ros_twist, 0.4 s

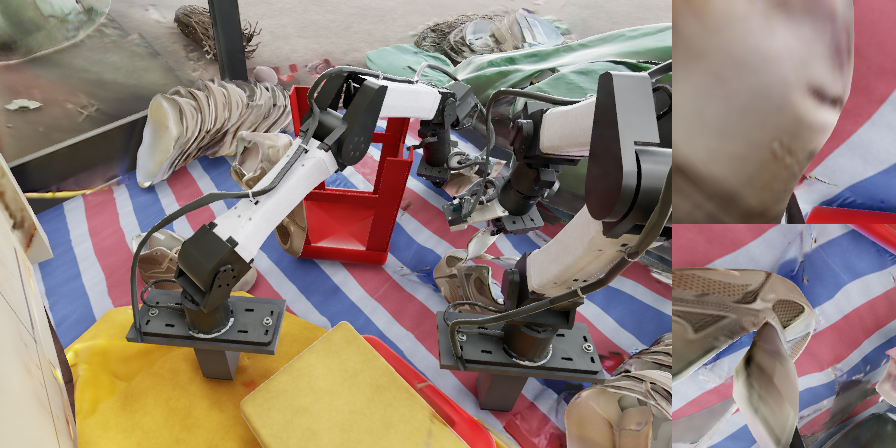R 220 -218 190, 31 10 -95, 90 29 32, 4. L 463 -150 113, 29 -20 -94, -90 28 -34, 9. Camera -415 0 734, 75 7 -66, 10 -100 0

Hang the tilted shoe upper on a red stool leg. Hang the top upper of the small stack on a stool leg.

right_twist: {linear: {x: 0.002, y: 0.001, z: -0.001}, angular: {x: 0.00, y: 0.00, z: 0.00}}
right_gripper: {position: 0.000}
left_twist: {linear: {x: -0.002, y: -0.002, z: 0.000}, angular: {x: 0.00, y: 0.01, z: -0.01}}
left_gripper: {position: 0.000}
